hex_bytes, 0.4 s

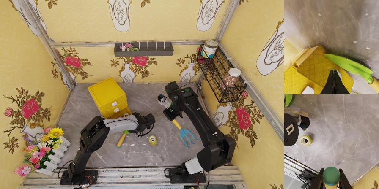R 153 670 399, -6 99 16, 79 -5 61, 24. L -92 837 445, -38 75 54, -17 52 -84, 0. Camera 885, -1 76 65, 100 2 0

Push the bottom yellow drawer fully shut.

800800800800800800DC879974791781A7F67ECFFF
